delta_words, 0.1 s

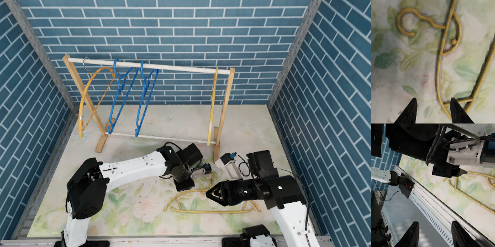R 93 643 258, -76 63 17, 63 65 42, 41. L 14 800 362, 26 96 10, 24 3 -97, 42. Camera 881, 1 76 65, 100 -1 0

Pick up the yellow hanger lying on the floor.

R right 0 tipaway 0 open 1 L right 10 down 12 tipnear 1 cw 2 tipleft 1 open 1
